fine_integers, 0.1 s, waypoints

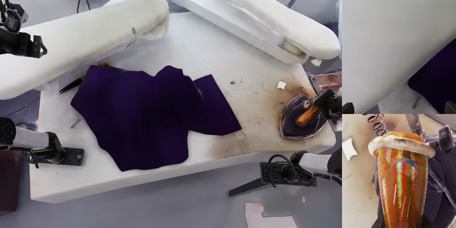R 251 -559 120, 38 0 -93, -67 -69 -28, 35. L 281 500 320, 48 0 -88, -2 -100 -2, 94. Camera -187 -3 899, 42 2 -91, 8 -100 1
25142,-55865,12035,-27014,11593,-5320,3460,28112,50024,31984,-30350,429,-7702,9400

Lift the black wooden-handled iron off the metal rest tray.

25421,-56125,14520,-27388,11404,-5352,0,28112,50022,31988,-30351,429,-7705,9400
